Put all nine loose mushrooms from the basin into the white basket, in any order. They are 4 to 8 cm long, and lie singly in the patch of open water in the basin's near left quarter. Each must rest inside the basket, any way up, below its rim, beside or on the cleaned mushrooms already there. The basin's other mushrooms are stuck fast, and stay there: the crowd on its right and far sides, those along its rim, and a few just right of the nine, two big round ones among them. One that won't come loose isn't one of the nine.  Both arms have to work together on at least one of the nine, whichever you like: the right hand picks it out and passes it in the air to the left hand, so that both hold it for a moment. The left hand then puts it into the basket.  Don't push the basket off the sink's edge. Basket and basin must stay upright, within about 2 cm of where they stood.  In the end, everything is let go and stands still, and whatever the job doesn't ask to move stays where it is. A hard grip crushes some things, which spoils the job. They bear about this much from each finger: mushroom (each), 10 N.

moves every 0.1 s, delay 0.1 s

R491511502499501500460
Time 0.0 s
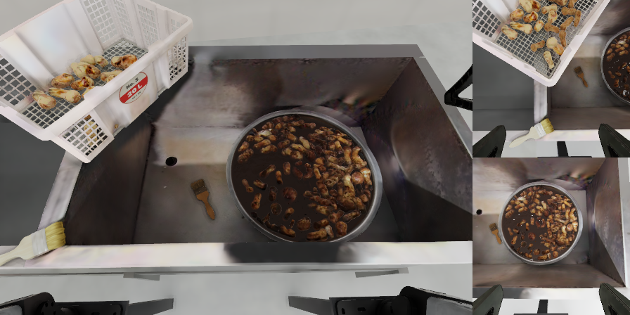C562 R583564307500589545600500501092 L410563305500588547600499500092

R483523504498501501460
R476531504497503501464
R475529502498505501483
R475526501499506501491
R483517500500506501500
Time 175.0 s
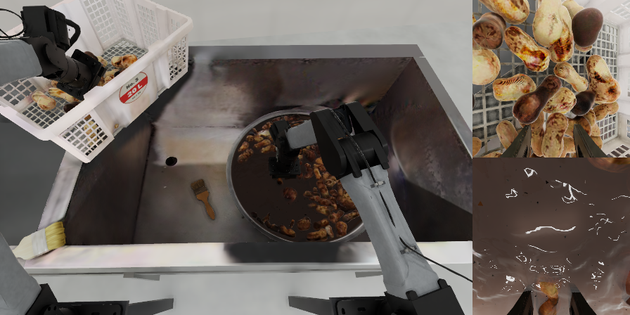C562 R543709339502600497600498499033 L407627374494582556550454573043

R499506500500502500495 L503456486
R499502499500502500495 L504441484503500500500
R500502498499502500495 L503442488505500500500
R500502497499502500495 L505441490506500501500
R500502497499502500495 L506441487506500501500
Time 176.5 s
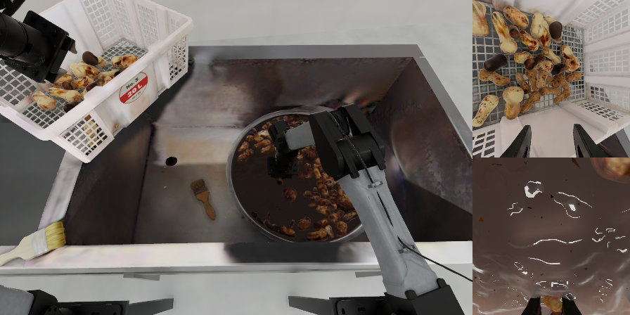C562 R542710340501600498600499498017 L414592355496580560552450570043

R501502497 L530471477509503497500
R501502497 L533474476510503497500
R501502497 L531479478509503497500
R499495503501500500500 L533481478510503497500
R497487510503500501500 L534486477511502497500
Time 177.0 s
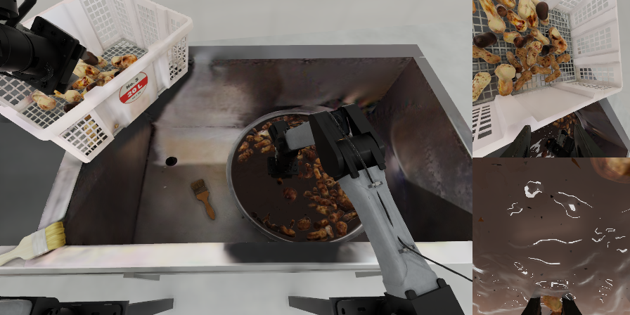C562 R542710340501600498600499498017 L425587347502575566555444562043

R497485512503500501500 L531489478509501498500
R497475510503500501500 L530491478510501498500
R496466510503500501500 L530493478511500498500
R496462510503500501500 L526495478509500498500
R492449514504501503500 L524495480509500498500
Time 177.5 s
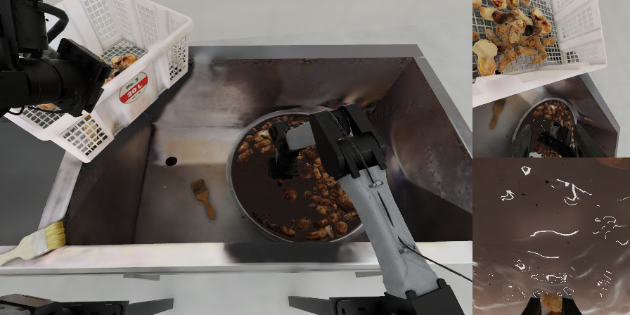C562 R543710338502600496600498498017 L440588339509567574557436552043

R487436518505501504500 L522496482510499498500
R484428519505502506500 L525498480510500498500
R484441521507501506500 L516496485507499498500
R481444516505502508500 L514497485507499498500
R479444507501502510500 L517497485509499498500
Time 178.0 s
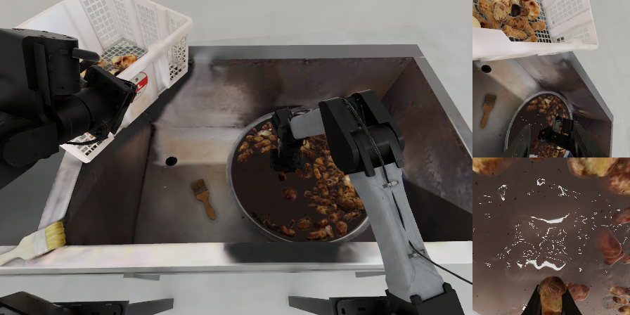C562 R542696339501600496600499495017 L449591332513560579557431543043

R476438505500503512500 L524501480510500498500
R477445512503502511500 L515498485508499498500
R474443513504503512500 L513500486507498498500
R473442508501504512500 L515500486509498498500
R469437505500504514500 L522504482509500498500
